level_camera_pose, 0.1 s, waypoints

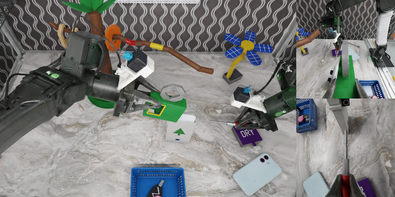R 277 594 321, -63 77 -6, 13 18 98, 15. L 21 424 293, 95 31 -6, -3 -8 -100, 27. Camera 714, 1 82 57, 100 -1 0
R569648330437577494513518598015 L505606323595531494497492400027

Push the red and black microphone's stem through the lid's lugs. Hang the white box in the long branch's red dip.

R569649331438578494513517598000 L513600328598514490490500401000
